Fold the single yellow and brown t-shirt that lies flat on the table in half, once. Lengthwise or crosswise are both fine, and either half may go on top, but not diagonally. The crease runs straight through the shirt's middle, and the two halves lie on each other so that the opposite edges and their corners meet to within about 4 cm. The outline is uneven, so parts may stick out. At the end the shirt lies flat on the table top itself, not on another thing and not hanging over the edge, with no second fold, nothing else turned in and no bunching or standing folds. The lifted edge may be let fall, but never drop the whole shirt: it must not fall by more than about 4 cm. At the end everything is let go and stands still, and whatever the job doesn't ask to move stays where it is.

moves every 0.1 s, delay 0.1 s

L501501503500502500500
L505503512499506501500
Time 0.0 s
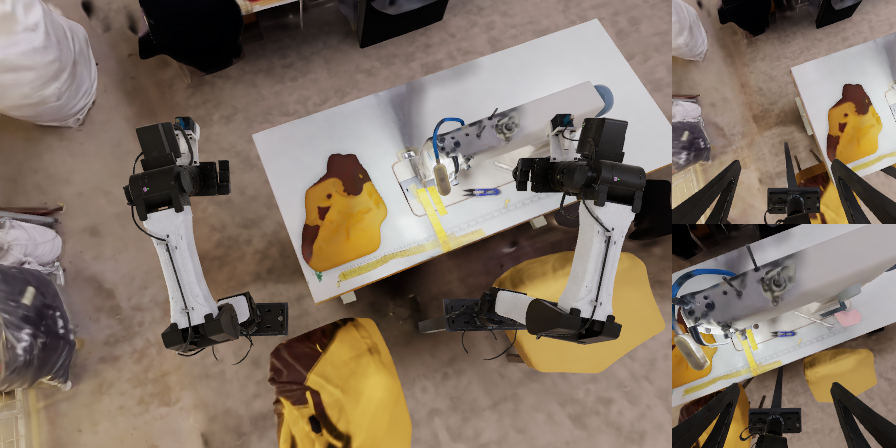C573 R609706341500590545600500501094 L432705337500588547600498504095

L511507526498513502500
L519512542498521503500
L527515556499528504500
L538520565501535504500
L549526570502540504500
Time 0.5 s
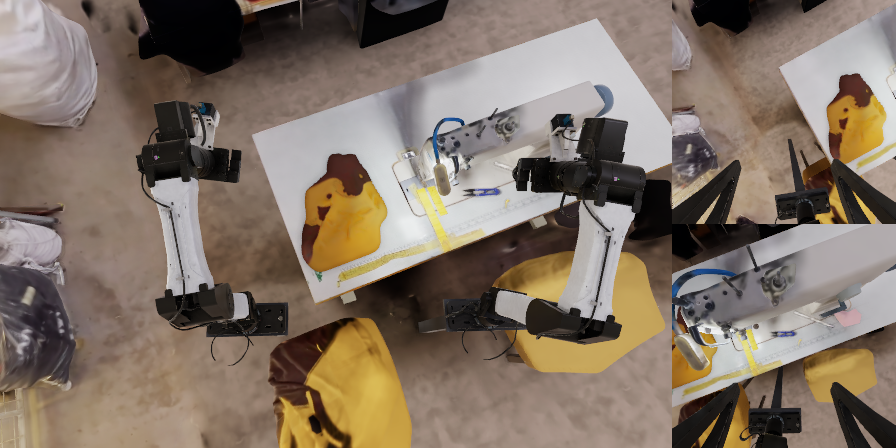C573 R609706341500590545600500501094 L438711350507592540599500484095

L560535572503545504500
L570543570503547503500
L579551564504549502500
L586558556504550501500
L588562545505549500500
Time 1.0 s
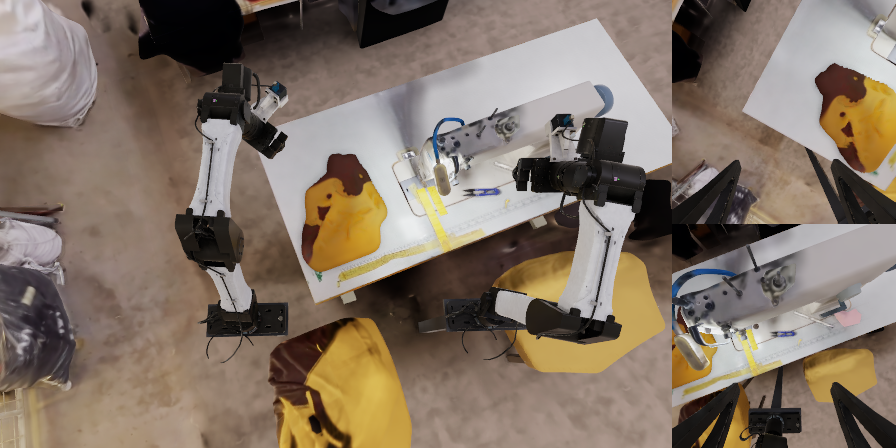C573 R609706341500590545600500501094 L463732376522594527575502433095

L588563534505547499500
L583562523505543498500
L575557514505539497500
L564549507505533497500
L550538504504527496500
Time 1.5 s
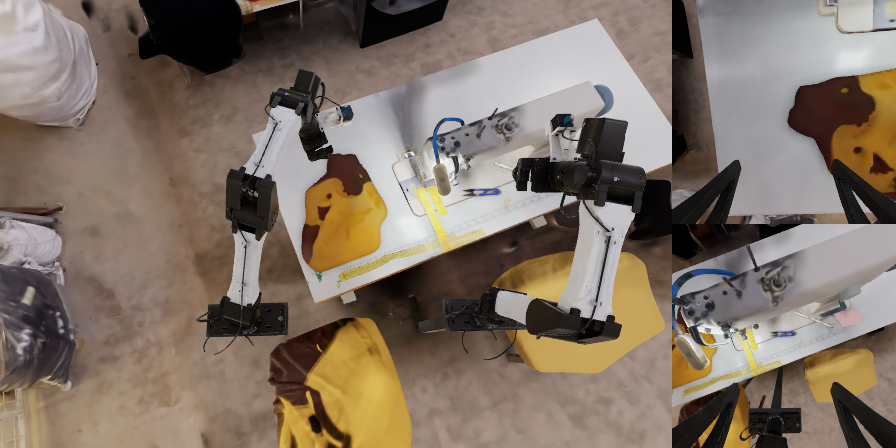C573 R609706341500590545600500501094 L496761386531594512528503404095

L534523503504519496500
L520509504503512496500
L511500502502506496500
L508498502501504497500
L506500501500503497500
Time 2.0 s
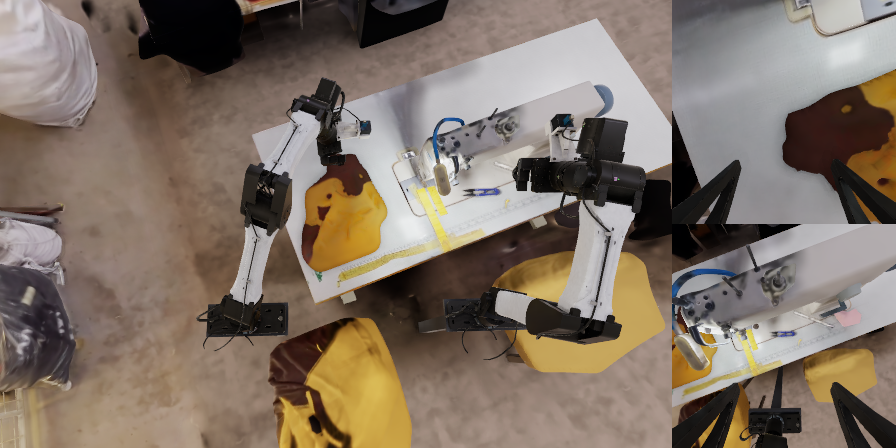C573 R609706341500590545600500501094 L505769386534594509510506401095

L505500500499502497500
L504500500499502497500
L504501499499502498500
L503503498
L501503498
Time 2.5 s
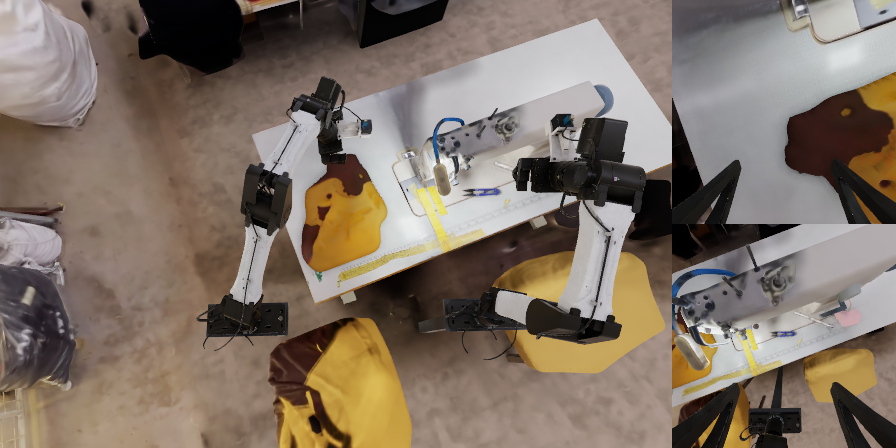C573 R609706341500590545600500501094 L507768387536593509508507401095

L500502498
hold
hold
hold
L500509498500500500465
L501518497500501500465
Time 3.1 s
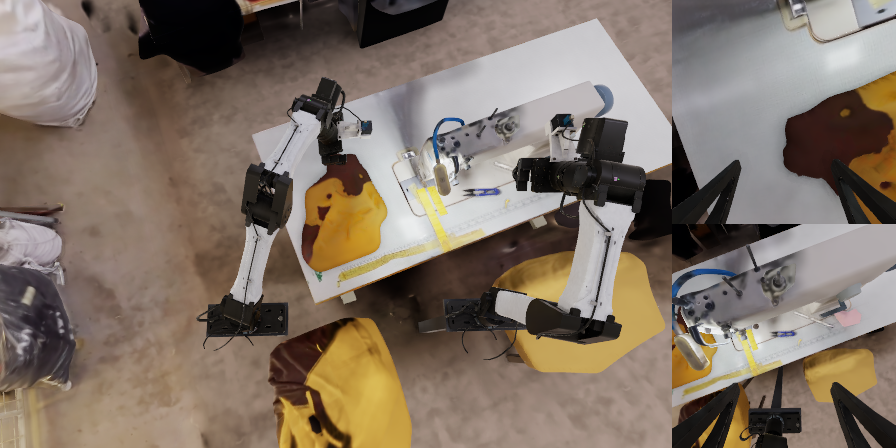C573 R609706341500590545600500501094 L507769387536593508508506400086

L501525497500500500467
L501525499500500500485
L502520502502500499487
L503518503502500499495
L502519500
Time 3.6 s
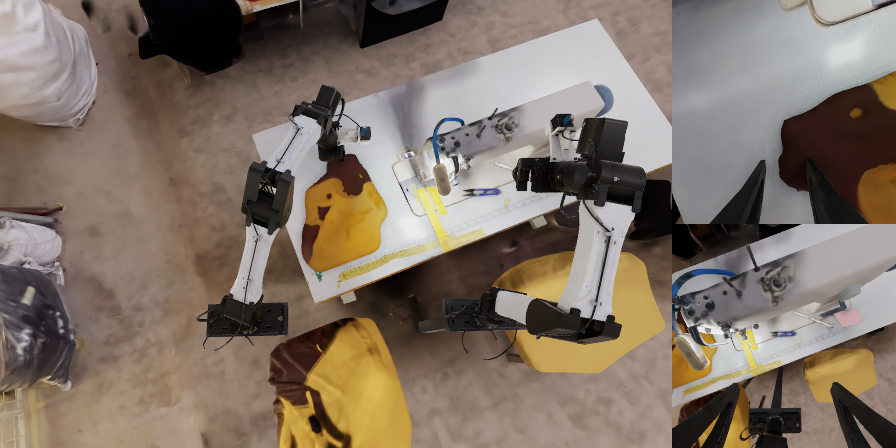C573 R609706341500590545600499501094 L507776386536593507507505400042

L501518500
L500517500500500501494
L499516499500500501494
L499515500500500502490
L498516500500500502493
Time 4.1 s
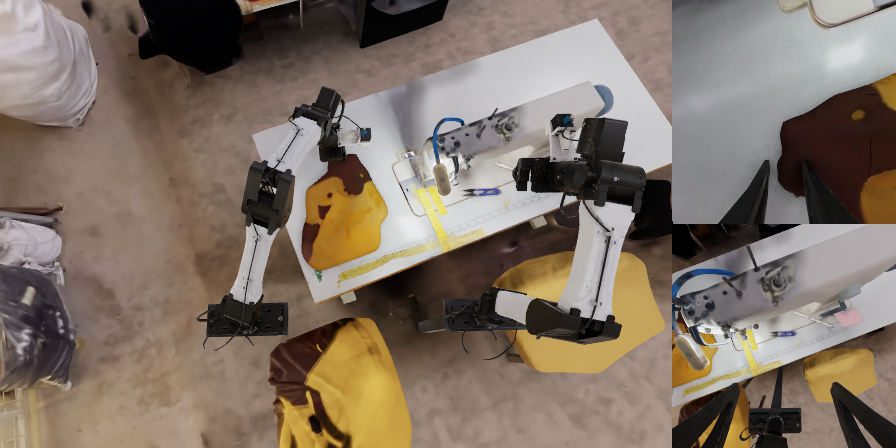C573 R609706341500590545600499501094 L508777386538592507507505400033

L497516500501499503490
L497516500501499503494
L497515501501499503491
L496514499499499503493
L496514497499499504488
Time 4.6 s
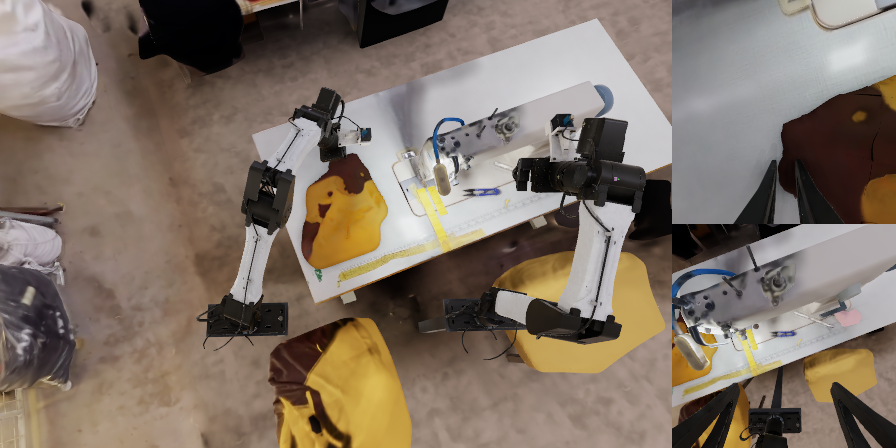C573 R609706341500590545600499501094 L508777387540591509507507400019

L495515495498499504492
L495514493497500504488
L495513492496500504490
L496499495500500503492
L497485498504500503492
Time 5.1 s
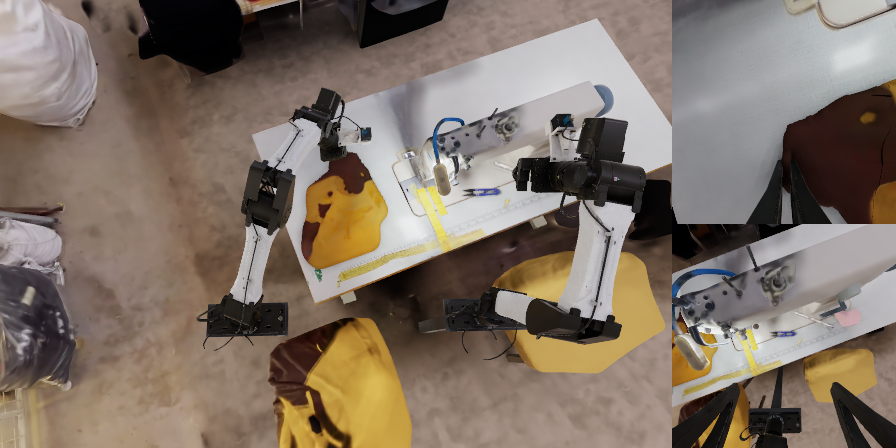C573 R609706341500590545600499501094 L508778388540591511507509401009

L498470496510500502492
L499455495514499501492
L499455496512499500492
L502458503510500499492
L504462510509500497492
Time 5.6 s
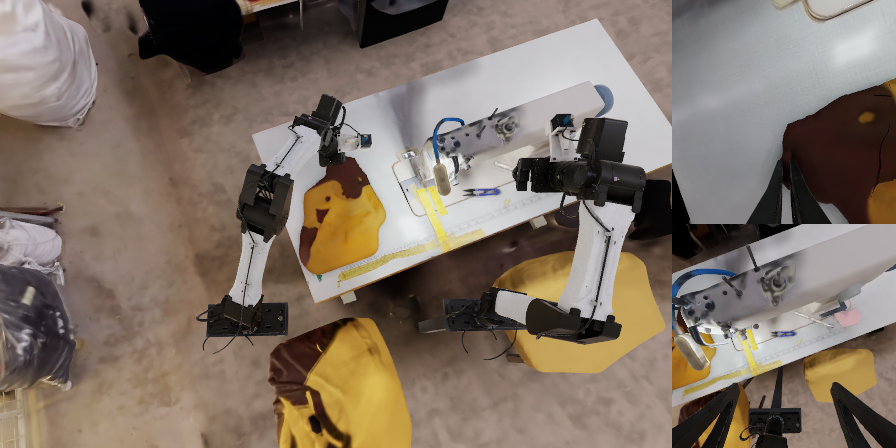C573 R610706341500590545600499501094 L507776384536592516506515401009

L504465510508500496492
L504465510508500496492
L504465510508500496492
L504467509508500496492
L504472508507500496492
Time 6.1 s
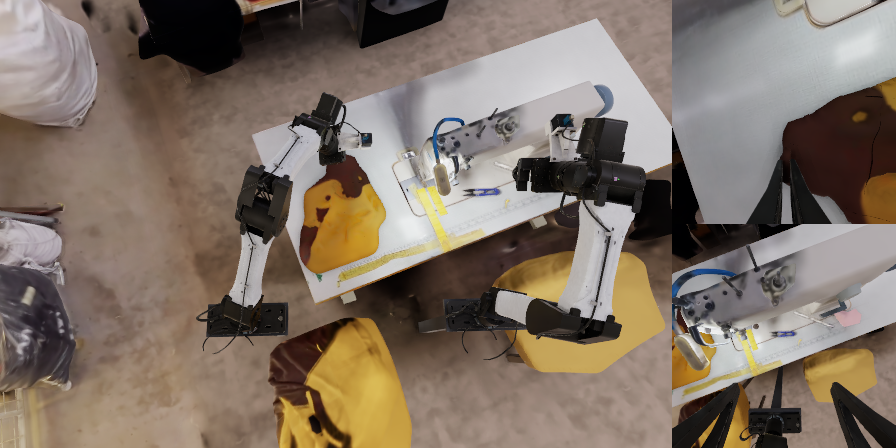C573 R610706341500590545600499501094 L507773385536592519506517402009

L503482506504500497492
L502494504
L501502501
L501503500
L501505499
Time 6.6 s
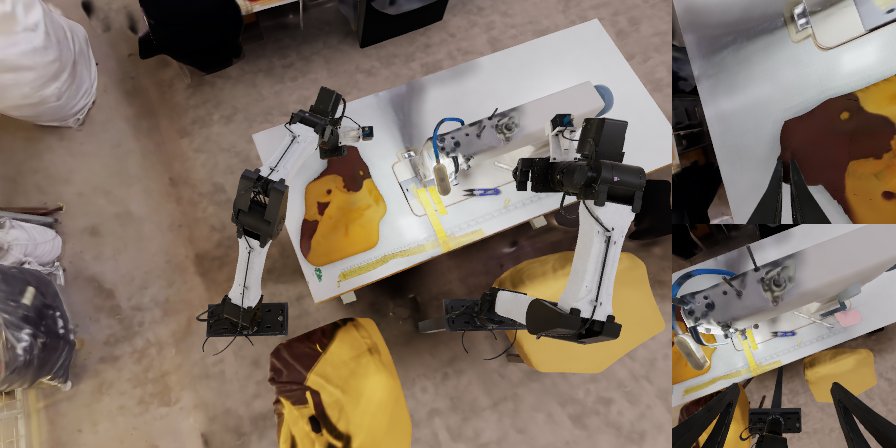C573 R610706341500590545600499501094 L508766387538589524507523403009

L501505499
L501505498
L501505498
L501506498
L501506498
L500506498
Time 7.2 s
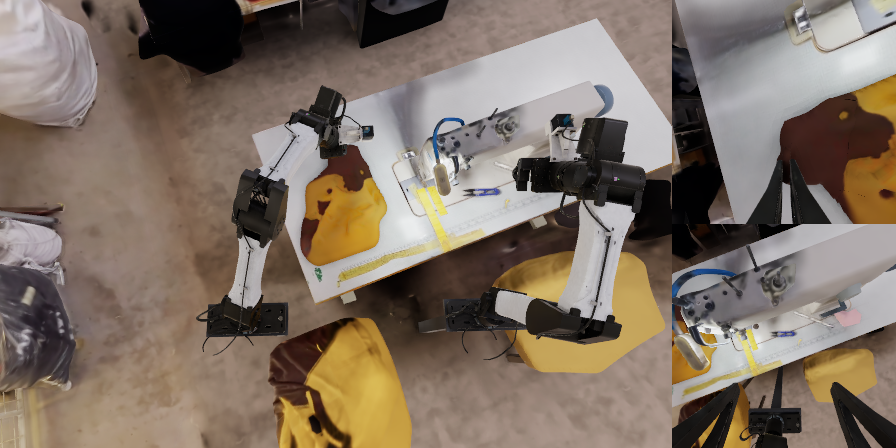C573 R609706341500590545600499501094 L508765387539589524507523403009

L500505498
L499504498
L499503498
L499502498
L500502498
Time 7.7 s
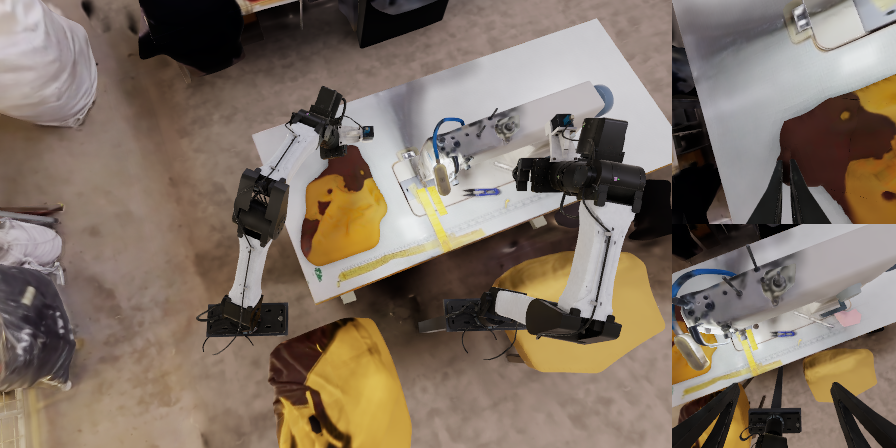C573 R610706341500590545600499501094 L508766387539589523507522403009

L500502498
L500502498
L499501498
L499501498
L499501499
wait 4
L501485495506500500508
L503470491511500499500
L504451483517500498500
L508429482524500497500
L510420480529500495500
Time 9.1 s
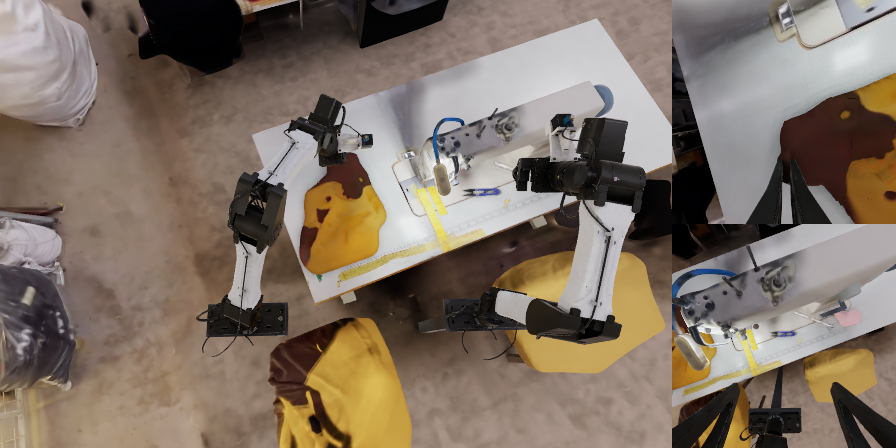C573 R610706341500590545600499501094 L508764380539589525505525403009

L509423479529499495500
L507432476528498495500
L506439473527498495500
L504448471524498495500
L504454473522497495500
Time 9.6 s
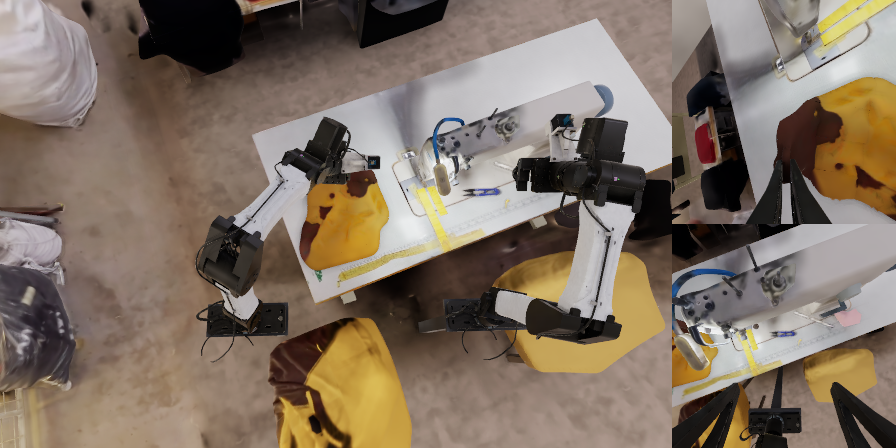C573 R610706341500590545600499501094 L511744363543580543501547412010

L503459479520497495500
L502466477518497495500
L500470474516497495500
L500473474515497495500
L499477472515497495500
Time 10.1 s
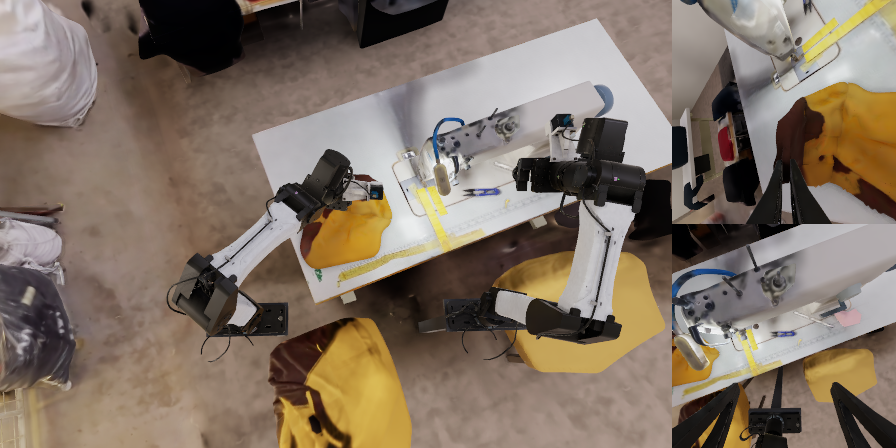C573 R610706341500590545600499501094 L513737347546573552498559419010

L498482471514496495500
L496486472513496495500
L496490474513496494500
L496494475513496494500
L497497476512496494500
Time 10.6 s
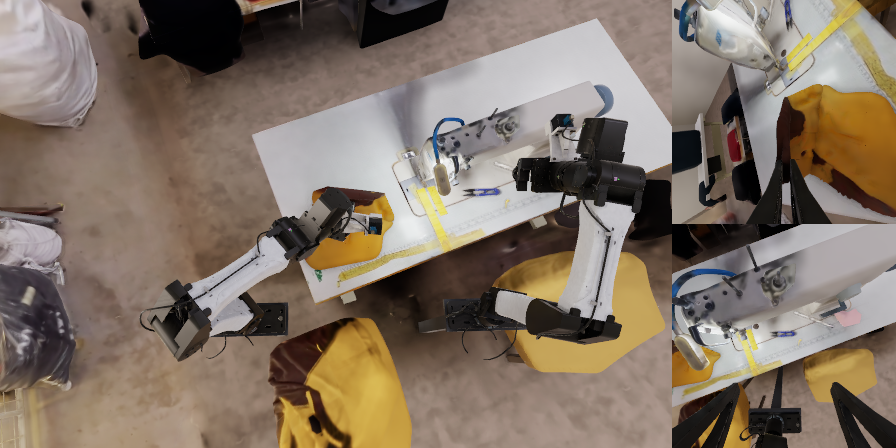C573 R610706341500590545600499501094 L512738331548568555495565424010

L498499477512496494500
L498501478513496494500
L498502481512495494500
L498506483512495494500
L499508486512494493500
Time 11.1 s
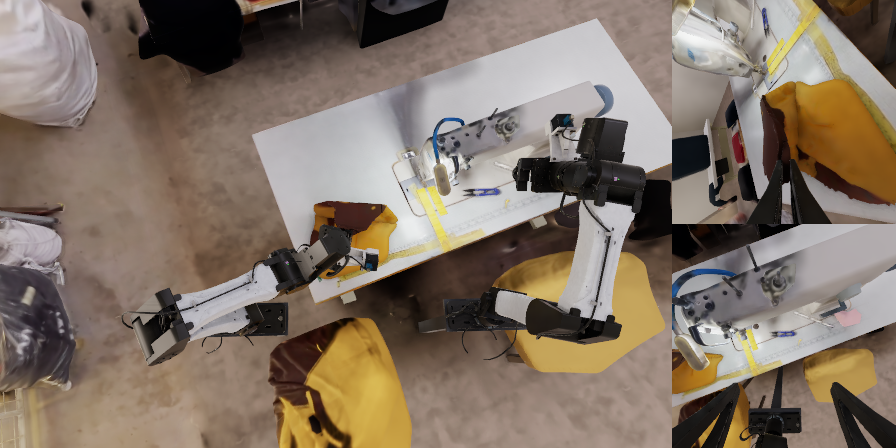C573 R610706341500590545600499501094 L511747316548566557489570429009

L499509487511495493500
L500510489511494492500
L501511491510494491500
L502511492510494491500
L503511495509494492500
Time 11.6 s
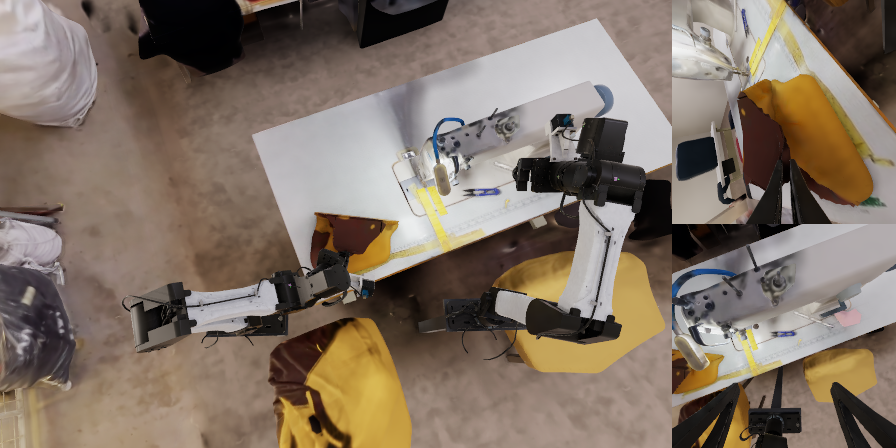C573 R610706341500590545600499501094 L510760306547564560484573434009

L504505499508494491500
L505500502507493490500
L505497503507493489500
L505494504506494490500
L504493505506494490500
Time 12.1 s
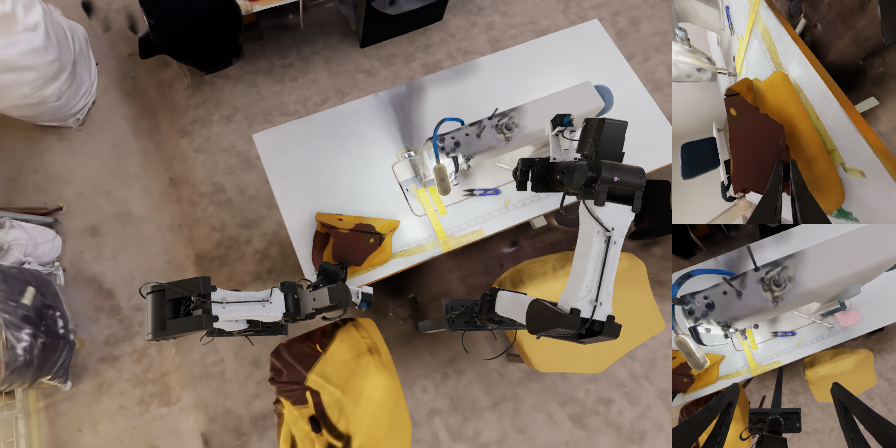C573 R610706341500590545600499501094 L509769301546564562482575436009

L504492506506494490500
L503493505506494491500
L503494505505495492500
L503493505505495492500
L503493505505495492500
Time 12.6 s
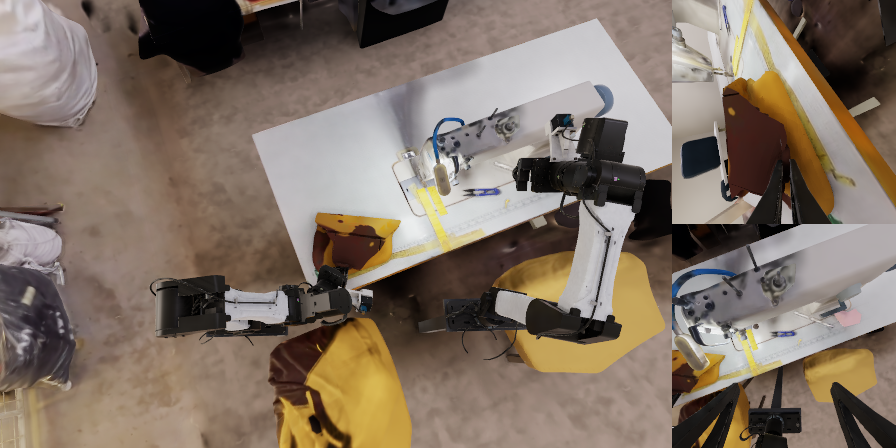C573 R610706341500590545600499501094 L510772300546563563483576437009

L503491506505495492500
L502489507505495492500
L502487508505495492500
L502487507505495492500
L501487507505495492500
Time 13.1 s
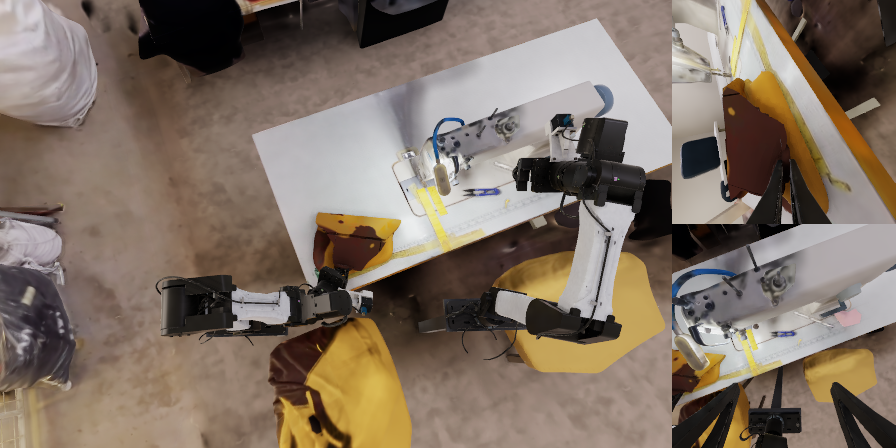C573 R610706341500590545600499501094 L510773300547562563483576437009

L501488507505495493500
L501489507504495494500
L501490506503496495500
L500493504502497496500
L500496502
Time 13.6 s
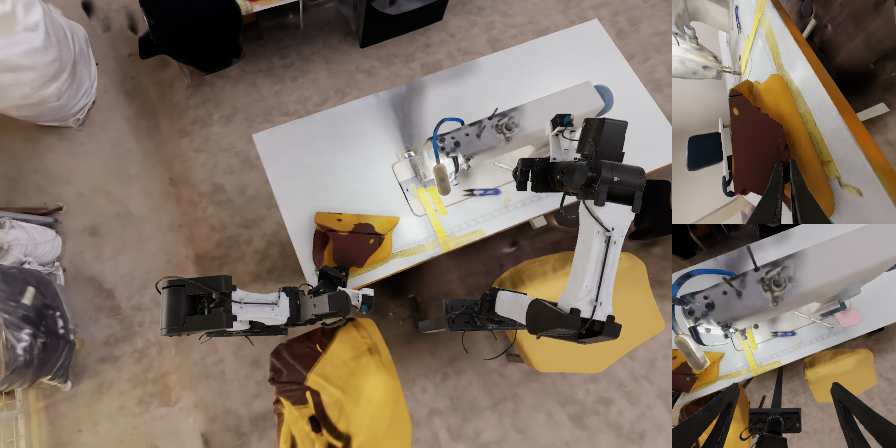C573 R610706341500590545600499501094 L510771301548557567489579440009

hold
hold
L499502499
L499502499
L499502499
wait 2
L500501498499501501521
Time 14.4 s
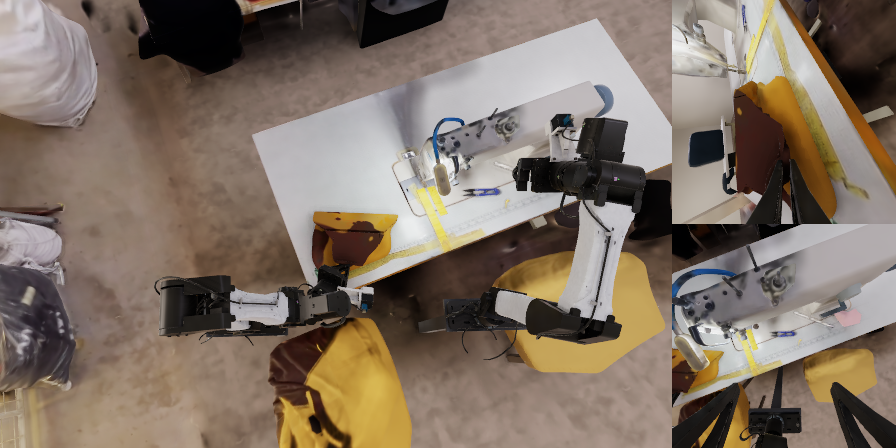C573 R610706341500590545600499501094 L510770302548556568492580440009

L500501497499501501521
L499497488499501501522
L499494480499501501510
L498482473500500501526
L497470474500498501521
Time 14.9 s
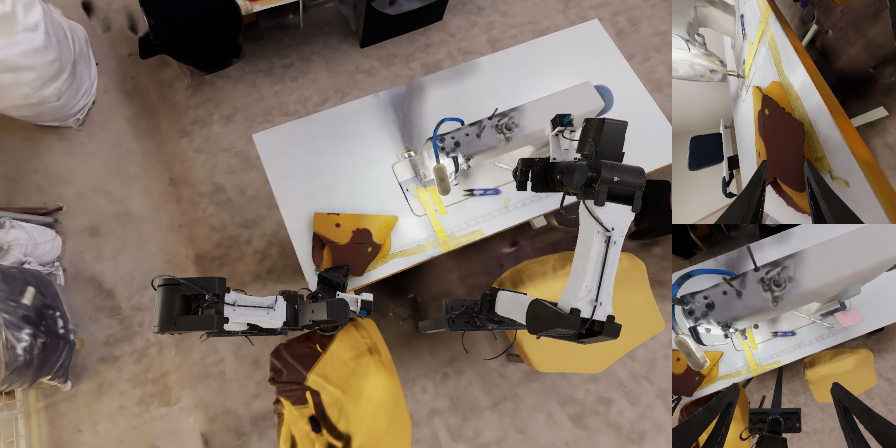C573 R610706341500590545600499501094 L510769297550556566490579440044

L496461482500496501521
L492460492500495503510
L488478500501495506505
L488492503502497508500
L490502503502498508500
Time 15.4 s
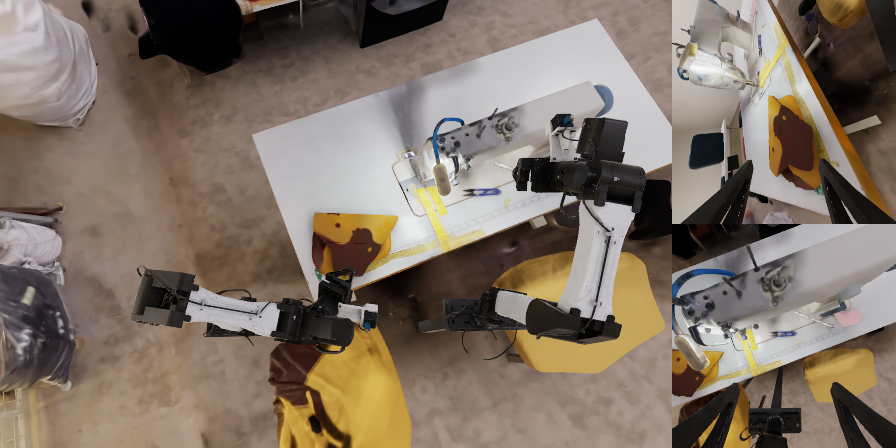C573 R610706341500590545600499501094 L512755290552554566494579439069

L494501502501499505500
L498498501
L500497500
L501496500
L502496500
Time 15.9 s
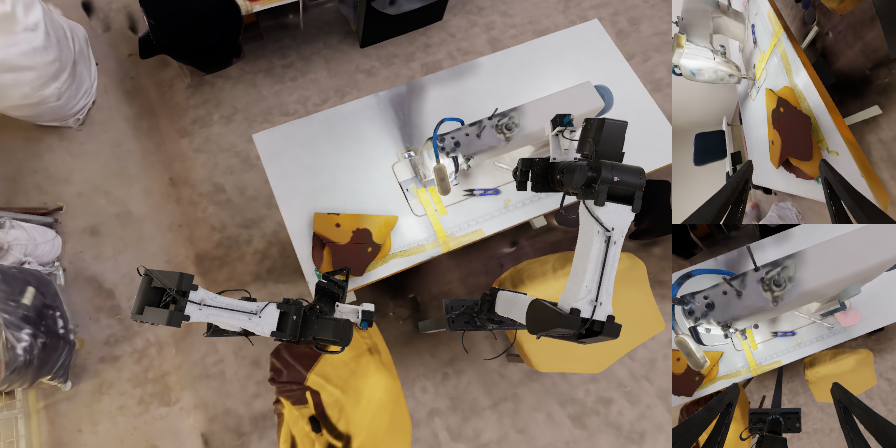C573 R610706341500590545600499501094 L509756290548557567491579440069

hold
hold
hold
hold
hold
